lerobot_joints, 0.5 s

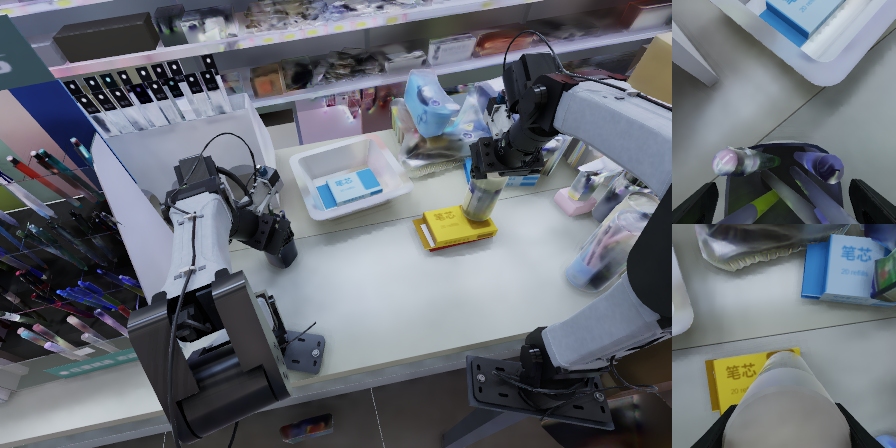R joints 12 86 73 -52 0 0, 348 -157 167, 42 9 -90, 21 -98 0, 64. L joints 33 50 34 -50 27 46, 204 270 108, 55 -19 -82, -33 -95 0, 91. Camera -180 19 630, 61 18 -77, 17 -98 -9
{"right_j1.pos": 12.1, "right_j2.pos": 85.8, "right_j3.pos": 72.6, "right_j4.pos": -51.5, "right_j5.pos": -0.1, "right_j6.pos": 0.0, "right_grip.pos": 70, "left_j1.pos": 32.5, "left_j2.pos": 50.0, "left_j3.pos": 34.3, "left_j4.pos": -50.5, "left_j5.pos": 27.0, "left_j6.pos": 45.6, "left_grip.pos": 99}

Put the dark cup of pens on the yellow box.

{"right_j1.pos": 12.0, "right_j2.pos": 85.5, "right_j3.pos": 71.3, "right_j4.pos": -52.1, "right_j5.pos": 0.0, "right_j6.pos": 0.4, "right_grip.pos": 54, "left_j1.pos": 31.1, "left_j2.pos": 50.1, "left_j3.pos": 34.1, "left_j4.pos": -50.0, "left_j5.pos": 25.3, "left_j6.pos": 43.5, "left_grip.pos": 100}
